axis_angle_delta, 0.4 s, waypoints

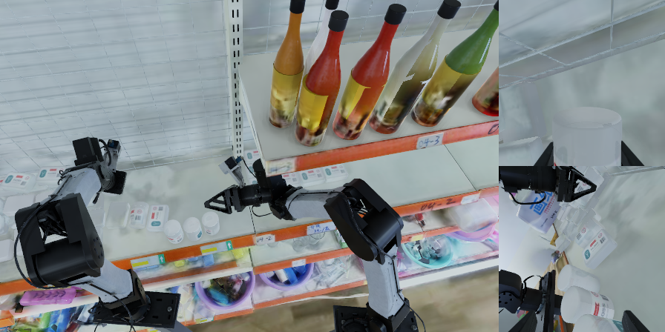R 274 142 108, -12 96 -27, 61 -14 -78, 72. L 334 460 76, 44 21 -87, 1 -97 -23, 48. Camera -112 27 885, 55 2 -83, 7 -100 2

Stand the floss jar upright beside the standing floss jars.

right position: 1.9 1.2 3.8; rotation: 0.79 0.61 0.03 12.8; gripper: 7.2
left position: -1.6 -7.2 3.3; rotation: -0.54 -0.27 -0.80 12.0; gripper: 0.5
